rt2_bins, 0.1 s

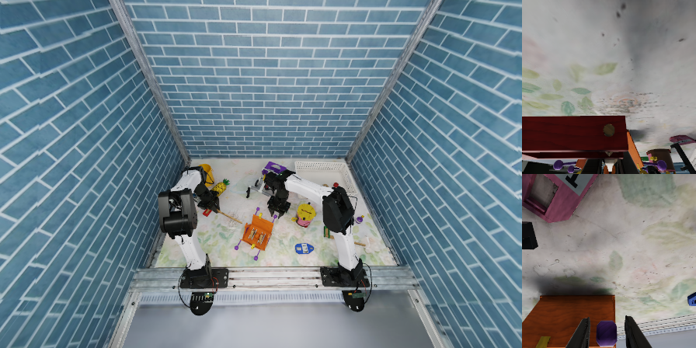R 262 -12 75, -26 14 -96, -46 -89 -1, 33. L 287 287 87, -19 -36 -92, 89 -45 -1, 15. Camera -138 74 864, 65 -1 -76, -1 -100 1

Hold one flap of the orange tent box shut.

0 128 128 128 128 128 128 163 128 128 128 128 128 128 255
